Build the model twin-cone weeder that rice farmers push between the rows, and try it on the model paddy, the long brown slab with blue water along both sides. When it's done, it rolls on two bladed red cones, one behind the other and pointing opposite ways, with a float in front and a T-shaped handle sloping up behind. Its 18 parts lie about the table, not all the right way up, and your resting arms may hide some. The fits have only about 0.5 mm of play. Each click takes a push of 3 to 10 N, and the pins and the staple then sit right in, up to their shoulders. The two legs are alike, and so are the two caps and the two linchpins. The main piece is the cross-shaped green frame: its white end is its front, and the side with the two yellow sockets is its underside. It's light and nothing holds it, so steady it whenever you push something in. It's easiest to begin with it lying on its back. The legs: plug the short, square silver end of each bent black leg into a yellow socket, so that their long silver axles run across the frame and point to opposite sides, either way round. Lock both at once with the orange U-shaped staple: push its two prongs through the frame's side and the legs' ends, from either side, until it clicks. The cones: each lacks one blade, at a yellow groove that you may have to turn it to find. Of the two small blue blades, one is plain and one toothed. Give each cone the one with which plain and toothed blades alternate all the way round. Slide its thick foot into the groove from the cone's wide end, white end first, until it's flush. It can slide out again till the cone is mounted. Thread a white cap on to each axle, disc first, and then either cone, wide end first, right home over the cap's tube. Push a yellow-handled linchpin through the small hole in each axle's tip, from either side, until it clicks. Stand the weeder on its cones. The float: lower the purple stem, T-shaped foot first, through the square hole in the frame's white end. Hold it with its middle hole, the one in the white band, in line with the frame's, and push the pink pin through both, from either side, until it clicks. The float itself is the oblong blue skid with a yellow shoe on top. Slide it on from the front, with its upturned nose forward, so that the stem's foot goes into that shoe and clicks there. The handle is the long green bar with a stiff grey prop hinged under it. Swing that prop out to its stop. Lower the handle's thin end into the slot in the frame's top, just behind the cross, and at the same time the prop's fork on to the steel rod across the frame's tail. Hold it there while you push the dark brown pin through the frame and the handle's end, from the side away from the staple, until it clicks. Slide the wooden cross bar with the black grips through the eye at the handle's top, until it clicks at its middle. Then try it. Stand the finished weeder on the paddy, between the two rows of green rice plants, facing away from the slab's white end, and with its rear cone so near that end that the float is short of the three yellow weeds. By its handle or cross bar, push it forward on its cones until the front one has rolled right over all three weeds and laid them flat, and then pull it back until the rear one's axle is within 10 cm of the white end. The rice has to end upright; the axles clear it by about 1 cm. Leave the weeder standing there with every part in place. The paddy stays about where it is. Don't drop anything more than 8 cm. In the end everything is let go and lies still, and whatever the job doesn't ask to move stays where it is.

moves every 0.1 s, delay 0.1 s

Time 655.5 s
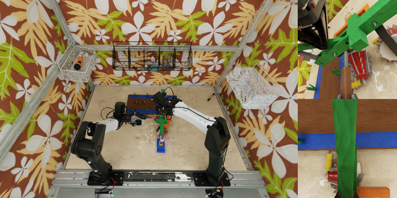C551 R524687373499587550600503497010 L498689361593529522493573432012

R500502500 L508509503497497501490
R500502500 L506509503497497501490
R501502500 L503509504497497501490
R501502500 L501510503497498501490
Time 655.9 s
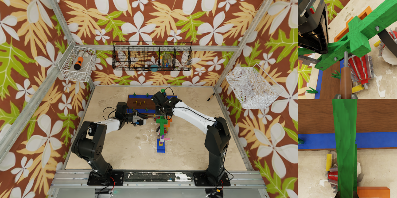C551 R524687373499587550600503497010 L500689362593529523494573432012

R500502500 L500510502496498501490
R500502500 L500510502496498500490
R500502500 L501510502496498500490
R500502500 L501510502497498501490
R501502500 L500511501496499501490
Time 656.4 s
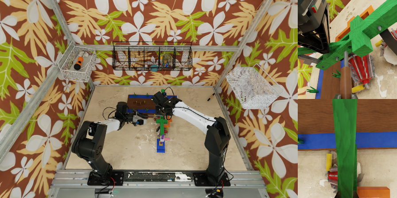C551 R524687373499587550600503497010 L500689362593529523494573432012

R500502500 L500511501496499501490
R500502500 L500511501496499501490
R501502500 L500511501496499501490
R501502500 L500511501496499501490
R500502500 L500511501496499501490
R500502500 L500509501497499501490
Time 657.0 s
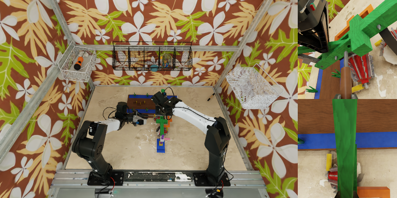C551 R524687373499587550600503497010 L500690362593530523494572431012

R501502500 L500505500
R501502500
R500502500
R501502500
R500502500
R500502500
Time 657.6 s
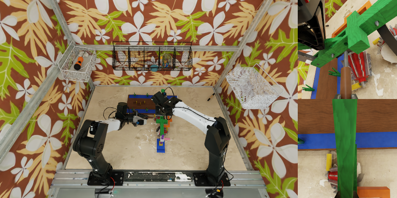C551 R524687373499587550600503497010 L499691362593530523494571430012

R501502500
R501502500
R500502500
R500502500
R501502500
R500502500 L503500499
R500502500 L506501499
R501502500 L507501499
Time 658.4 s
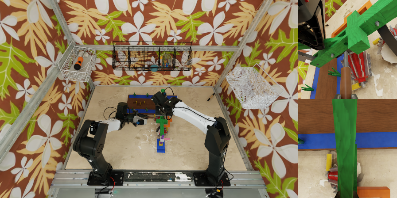C551 R524687373499587550600503497010 L500691362592531523494571430012

R501502500 L507501500
R501502500 L507502501
R500502500 L506502501
R501502500 L504502501
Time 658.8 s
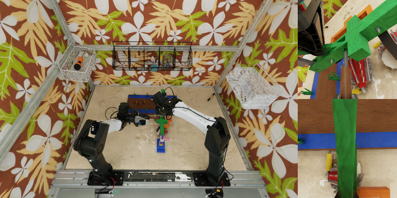C551 R524687373499587550600503497010 L503691362593530522494571430012

R501502500 L501501502
R501502500 L500502502
R501502500 L500502501
R500502500
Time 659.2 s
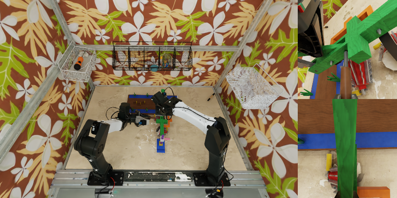C551 R524687373499587550600503497010 L503691362592531523494571430012

R500502500
hold
hold
R500502500
R500502500
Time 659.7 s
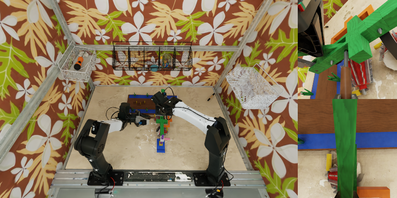C551 R524687373499587550600503497010 L503691362592530523494571430012

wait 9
L501500501
L501500502501499500490
L501500502
L501499501
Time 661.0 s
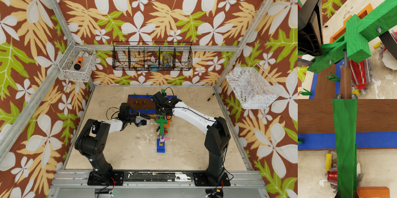C551 R524687373499587550600502497010 L504692362592531523494571430012

hold
hold
L500498501
L500498501
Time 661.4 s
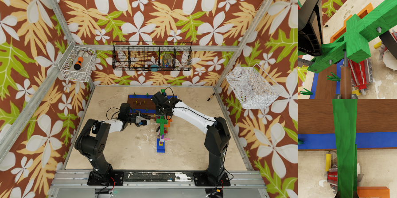C551 R524687373500587550600502497010 L504692362592531524495571430012

L500498501
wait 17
L503498501
L506498501
L507498501
L505498501
L503499501
L502499501
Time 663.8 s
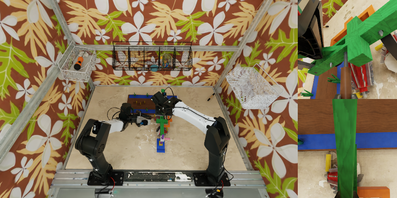C551 R524687373500587550600502497010 L505692362592530524495571430012

L502499501
L502499501
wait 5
R492497501501499504492 L505499498500502499490
R483494502502498507492 L511498495500503499490
R475491502503498511492 L515497493501505498490
R466487503504497515492 L520495490501506497490
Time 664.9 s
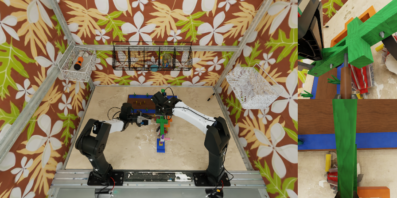C551 R524687373500587550600502497010 L506692362592531524494571430012

R467488503504497515492 L520495490501506497490
R467489503504497515492 L521495490502506498490
R469489503504497514492 L519495491502506498490
R469489504504497514492 L518495491501506497490
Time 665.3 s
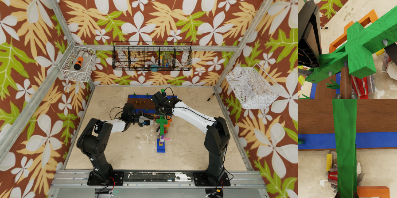C551 R524687373500587550600502497010 L509692362592531524494571430012

R468489503504497514492 L519495491501506497490
R467489503504497515492 L521495491502506497490
R457485503505495519492 L523493487503507497490
R446481502505494524492 L525492483503509497490
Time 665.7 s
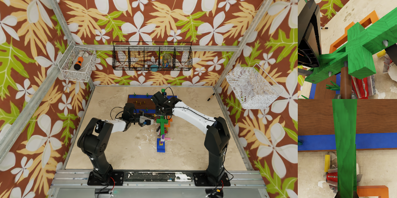C551 R523687373500587550600502497009 L511692362592530523494571430012

R439476503506493527492 L522490481503511496490
R429471503507492532492 L524489478503513495490
R429471503507492532492 L523489478503513495490
R430471503507492532492 L523489479503512495490
R430471503507492532492 L523489479503512495490
R430471503507492532492 L523489479503512495490
R430471503507492532492 L523489479503513495490
R430471503507492532492 L523489479503513495490
R430471503507492532492 L523489479503513495490
R430471503507492532492 L523489479503513495490
R430471503507492532492 L523489479503513495490
R430471503507492532492 L523489479503513495490
R430471503507492532492 L523489479503513495490
R430471503507492532492 L523489479503513495490
R430471503507492532492 L523489479503513495490
R500500500500500500492 L500500500500500500490
hold
R497499500
R496499499 L502500499
R496499500 L502500499
R496499500 L502500499
R497500500
R497501500 L501500500501500500490
R497501499
R497501500
R497501499
R497501499
R497501499
R497501499
R497501500
R497501499
R497501499
R497501499
R497501499
R497501499
R496500499 L501500499
R496499499 L502500498
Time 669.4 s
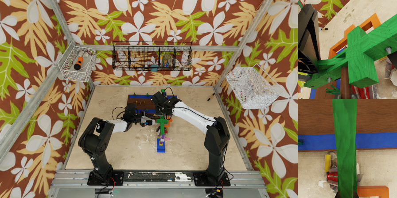C551 R524687373501586550600501496009 L512692362592530524495571430012

R496499499500499501520 L502500498500501500520
R496499499500499502520 L501500498500501500520
R496499499500499501516 L501500498499501500517
R500498502 L497503500
R503497504 L496504500
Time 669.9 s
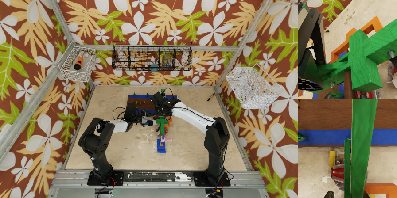C551 R522688371498588548600504499028 L513691362593529523494573432031

R503496505503502499500 L496504500
R504495505503502499500 L496504500
R504495505503502499500 L496504500
R504488501503502499500 L488501498
R504480496503502499500 L480499496
R509472494504503499500 L470495491
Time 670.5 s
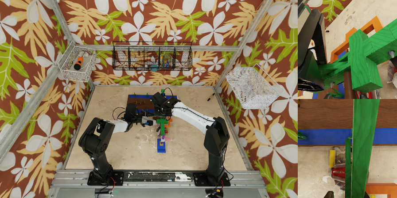C551 R522688370498588547600503499028 L512691362593530523494572431031

R514463494505504500500 L462490487
R527461505508506500500 L467488486496500499500
R539460515511509501500 L476491486492500498500
R542463520512509501500 L485496487490501497500
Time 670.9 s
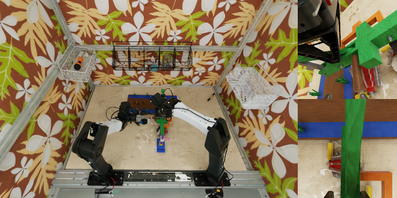C551 R524685368498588547600503498028 L503686362592528526497573432031

R550473525513511500500 L491497491486499496500
R550479528513510499500 L495494496484498494500
R543481526513509498500 L497492498484497493500
R543479528515509498500 L498489501484496492500
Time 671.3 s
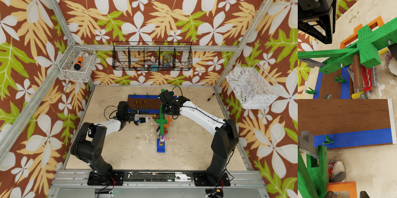C551 R537685373503587549599503488028 L502685361593527524501565424031

R544478529516509498500 L499487505484496491500
R543478527515508498500 L500487506485496492500
R545478529516509498500 L500488508485496492500
R546478530516509497500 L501490508484496491500
